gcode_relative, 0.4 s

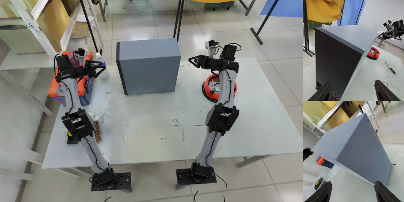R 548 -260 333, 63 72 -30, 47 -65 -59, 68. L 542 252 334, 45 -89 -10, -83 -45 32, 67. Camera -106 10 956, 54 -2 -84, -6 -100 -1

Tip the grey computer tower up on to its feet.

T1 G91 G1 X0.1 Y0.4 Z-3.8 A0.0 B0.6 C-0.1 S66.6
T2 G91 G1 X0.4 Y0.2 Z0.2 A0.1 B-0.1 C-0.1 S66.0
